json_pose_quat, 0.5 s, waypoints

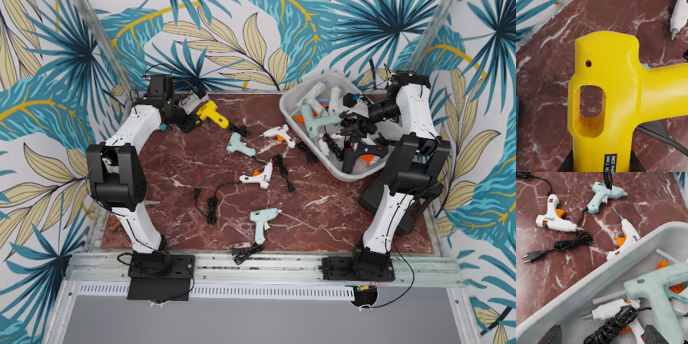R 408 -261 208, 13 73 -68, 99 -8 11, 62. L 467 224 161, 49 -39 -78, -72 -69 -10, 33. Camera -167 -9 928, 49 2 -87, 2 -100 -2
{"right": {"position": [0.408, -0.261, 0.208], "rotation": [0.235, -0.658, -0.636, -0.327], "gripper": 0.062}, "left": {"position": [0.467, 0.224, 0.161], "rotation": [0.085, 0.860, -0.386, 0.322], "gripper": 0.033}}

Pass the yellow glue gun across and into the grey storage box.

{"right": {"position": [0.271, -0.145, 0.267], "rotation": [0.404, -0.486, -0.652, -0.419]}, "left": {"position": [0.403, 0.134, 0.265], "rotation": [0.076, 0.580, -0.604, 0.542], "gripper": 0.000}}
